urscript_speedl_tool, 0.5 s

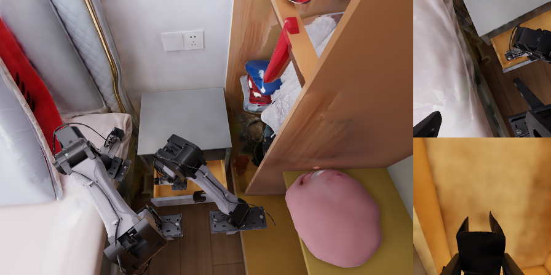R -145 1081 326, 2 99 16, -10 -15 98, 42. L -323 696 270, -3 95 33, 94 14 -32, 91. Camera 903, -1 88 47, 100 2 0

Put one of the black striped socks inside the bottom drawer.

speedl(in_tool([0.000, -0.007, 0.054, 0.00, -0.01, 0.00]), a=5) # right
rq_move(255) # right
speedl(in_tool([0.000, 0.000, 0.000, 0.00, 0.00, 0.00]), a=5) # left
rq_move(0) # left
